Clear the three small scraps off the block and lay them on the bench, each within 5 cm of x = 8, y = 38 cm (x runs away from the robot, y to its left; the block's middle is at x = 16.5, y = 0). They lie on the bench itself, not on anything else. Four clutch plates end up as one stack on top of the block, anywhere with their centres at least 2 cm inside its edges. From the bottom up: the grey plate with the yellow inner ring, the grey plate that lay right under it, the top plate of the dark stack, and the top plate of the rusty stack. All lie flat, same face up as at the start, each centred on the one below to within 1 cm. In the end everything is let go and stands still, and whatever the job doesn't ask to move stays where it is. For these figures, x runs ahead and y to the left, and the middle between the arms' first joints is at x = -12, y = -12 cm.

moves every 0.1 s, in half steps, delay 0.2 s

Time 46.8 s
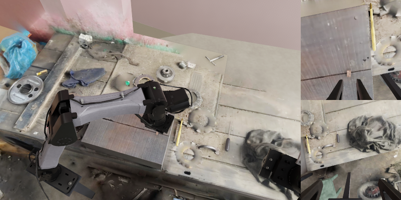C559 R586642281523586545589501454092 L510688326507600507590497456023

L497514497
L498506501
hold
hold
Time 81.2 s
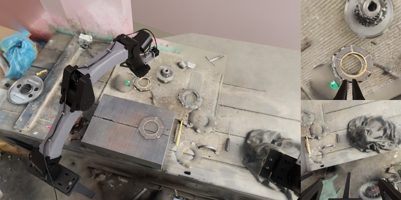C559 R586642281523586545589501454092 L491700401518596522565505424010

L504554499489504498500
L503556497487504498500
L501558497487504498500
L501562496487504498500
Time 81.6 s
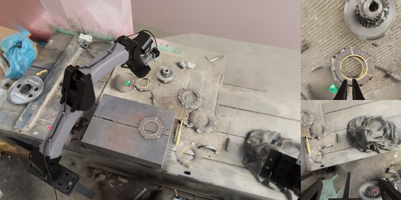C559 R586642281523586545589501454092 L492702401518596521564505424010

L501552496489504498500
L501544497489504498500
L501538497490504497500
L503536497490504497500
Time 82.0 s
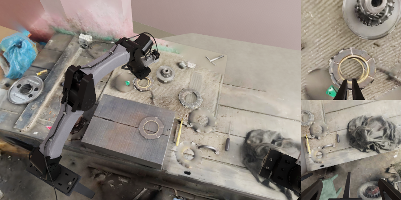C559 R586642281523586545589501454092 L491705401517597520564505424010

L503536497490504497500
L501536496490504497500
L501536497490504497500
L501536496489504498500
L501534496489504498500
L501534496489504498500
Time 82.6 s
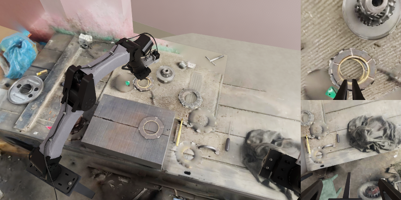C559 R586642281523586545589501454092 L492706401517596520564505424010

L501534496490504497500
L501532496490504497500
L501532496490504497500
L501532496490504497500
L501532496490504497500
L501532496489504498500
L501532496490504497500
L501532496490504497500
L501532496489504498500
L501532496489504498500
L501532496490504497500
L501530496490504497500
L501530496490504497500
L501530496490504497500
L501530496490504497500
L503536497496502499500
L504542499500500500500
L503546497
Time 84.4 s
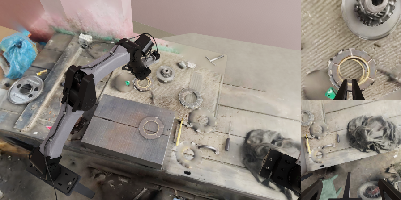C559 R586642281523586545589501454092 L492707401517596520564504423010

L504534501
L510516505
L513512506
L511512500
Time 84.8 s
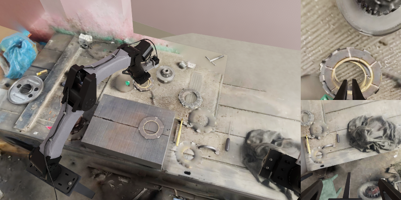C559 R586642281523586545589501454092 L491714400516597519564504423010

L508514499
L508518497
L506514498
L506508498
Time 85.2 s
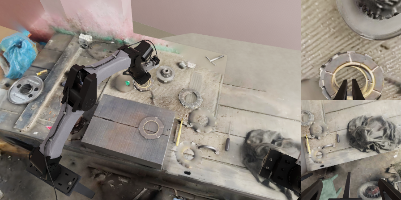C559 R586642281523586545589501454092 L492716401517597520564504423010

L506506500
L506506498
L505506496
L503506497
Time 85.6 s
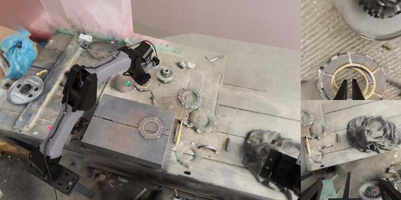C559 R586642281523586545589501454092 L492716401517596520564504423010

L503506497
L503506497
L503506497
L503506497
L503506497
L505506496
L505506496
L503506497
L503506497
L503506497
L503506497
L503506497
L503506497
L503506497
L503506497
L503506497
L503506497
L501506497
L501506497
L501506497
L501506497499500503540
L501506497499500503540
L501506497498500501540
L502506495498500501521
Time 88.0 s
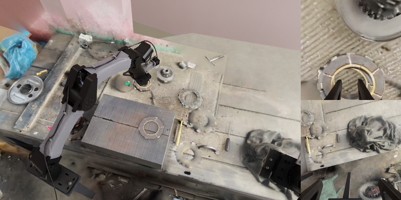C559 R586642281523586545589501454092 L492716402517596521565505424047

L502506495498500501520
L502506495498500501520
L502506495498500501520
L502506495498500501520
L502506495498500501520
L502506495498500501520
L502506495498500501520
L502506495498500501520
L503506497498500501520
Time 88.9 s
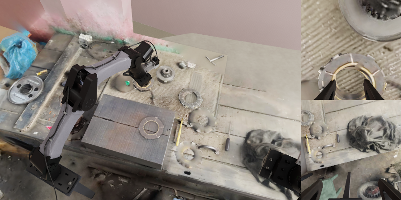C559 R586642281523586545589501454092 L492716402516596521565505424048

L503506497498502501520
L503506497498502501520
L503506497498502501520
L503506497498502501520
L503504497498502501520
L503506497498502501520
L503506497498502501520
L503506497498502501520
L503506497498502501520
L503504497498502501520
L501482497500500500520
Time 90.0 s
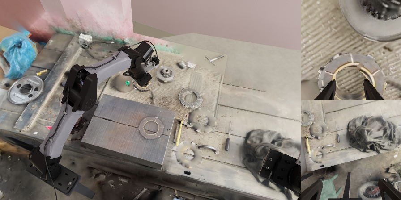C559 R586642281523586545589501454092 L492716402516596521565505425048

L498460501500500500520
L499418496501500497520
L500376494504500494520
L500350475506498494520
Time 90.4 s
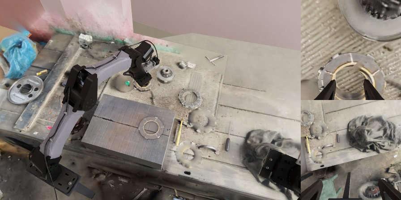C559 R586642281523586545589501454092 L492715401516597520565505424048

L499338454506496494520
L494360458504496494520
L498354439506496494520
L498356427508494493520
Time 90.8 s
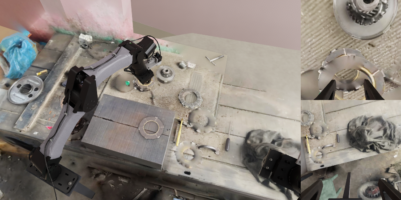C559 R586642281523586545589501454092 L494704395515597518564504423048

L495372413507494495520
L496390404507494495520
L494412415507492495520
L487432422509490495520
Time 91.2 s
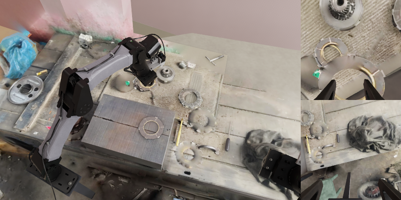C559 R586642281523586545589501454092 L498692382517597517563503423048

L489438432513488493520
L493436437514488491520
L504430439517490488520
L506432439518490485520
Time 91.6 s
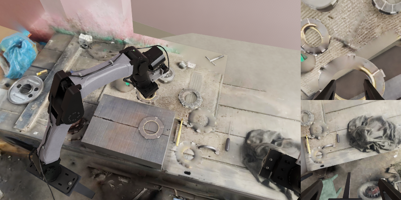C559 R586642281523586545589501454092 L498691365512598513564502423048

L504438439518490485520
L504442439517490483520
L505444441519488481520
L504446444519488481520
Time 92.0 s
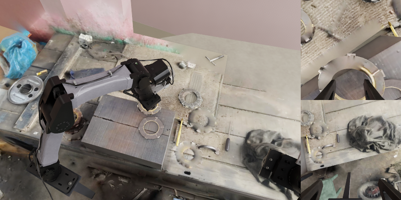C559 R586642281523586545589501454092 L500690351513598515564503423048

L506450445518488479520
L507452453516488480520
L504456463516488480520
L502454482514488480520
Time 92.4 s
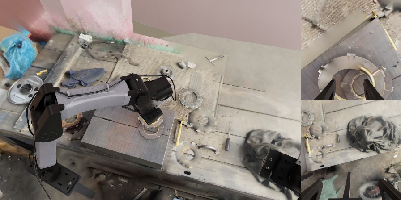C559 R586642281523586545589501454092 L502691337515597517564504423048

L500458494513488483520
L500460500513490483520
L498464501512490485520
L497464499512492487520
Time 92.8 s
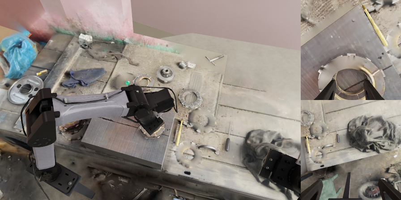C559 R586642281523586545589501454092 L503692331516597518566503425048

L499460504512494485520
L496458512512494485520
L493462517511494488520
L493466517509494490520
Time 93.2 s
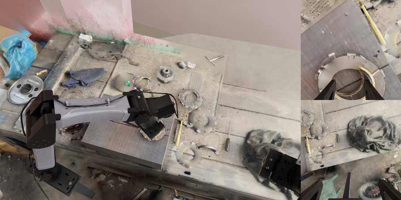C559 R586642281523586545589501454092 L503694328516597518566503425048

L493472517510494492520
L493474517509494495520
L491474518509496495520
L491474518509496495520
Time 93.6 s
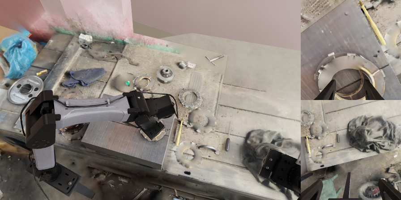C559 R586642281523586545589501454092 L503694328516597519567503426048

L492474520509496495520
L492474520509496495520
L491474518509496495520
L491474518509496495520
L492474520509496495520
L492474520509496495520
L491474518509496495520
L491474518509496495520
L491474518509496495520
L492474520509496495520
L492474520509496495520
L493474517509496495520
L495474515508496493520
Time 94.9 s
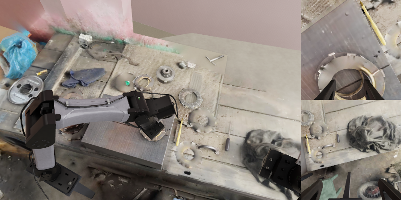C559 R586642281523586545589501454092 L503694329516597519567504426048

L495474515506496494520
L495474515506496494520
L494474513506496494520
L494474513506496494520
L495474515506496494520
L495474515506496494520
L495474515506498494520
L494474513506498494520
L494474513506498494520
L494474513506498494520
L494480513503498497520
L494486513502500499520
L497490510498500501520
L495486515498500501520
L494482519499500503520
L496482518500500500520
L496484514500500500520
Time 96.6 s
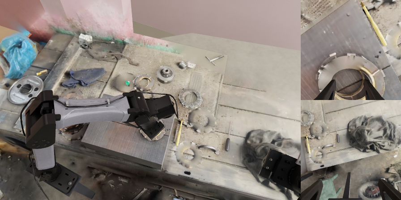C559 R586642281523586545589501454092 L503693329516597520567504426048

L495490510498502501520
L495490510498502501520
L495490510498502501520
L495490510498500501520
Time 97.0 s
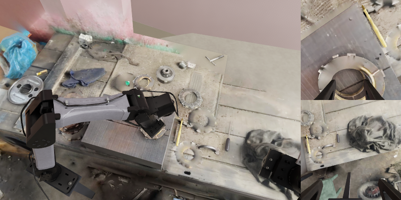C559 R586642281523586545589501454092 L504693330516597520567504426048

L494490508498500501520
L496490508498500501520
L499490504500502500520
L501490504500502500520
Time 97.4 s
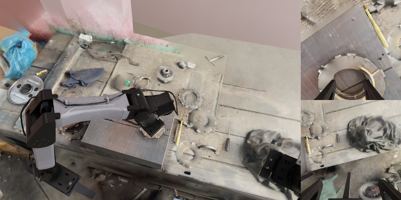C559 R586642281523586545589501454092 L503693331516597520568504426048

L501492504499500498520
L501492504499500498520
L501492504499500498520
L499492504500500500520
L499492503498500501520
L499492503498500501520
L501492504499500498520
L501492504499500498520
L501492504499500498520
L499494503498500501520
L499492503498500501520
L499492504500500500520
L501492504499500498520
L501492504499500498520
L501494504499500498520
